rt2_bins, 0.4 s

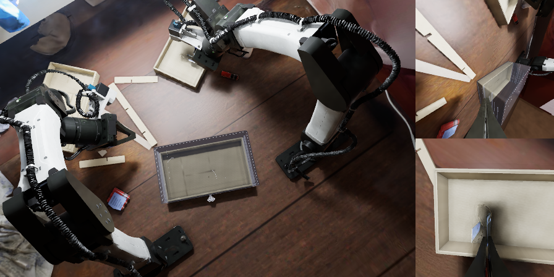R 369 -142 34, 28 22 -93, 55 -84 -4, 4. L 274 124 99, -34 -62 -71, -33 -63 70, 0. Camera 46 56 856, 15 -10 -98, -56 -83 0

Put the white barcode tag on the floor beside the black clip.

0 131 129 133 129 123 128 255 128 128 128 128 128 128 255
